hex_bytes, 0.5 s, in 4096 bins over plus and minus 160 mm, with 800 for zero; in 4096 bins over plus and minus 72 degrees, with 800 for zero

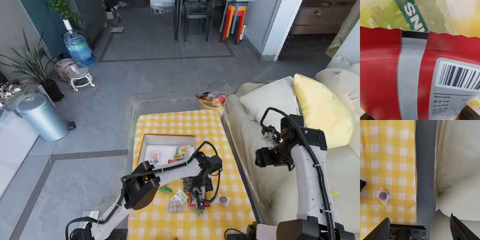R 340 614 343, -2 97 25, 100 -1 9, 70. L 80 841 316, 0 100 -8, -100 0 -5, 85. Camera 859, 0 73 68, 100 0 0

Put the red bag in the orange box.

8008008008008008003D183D82B60D7E08097FD187
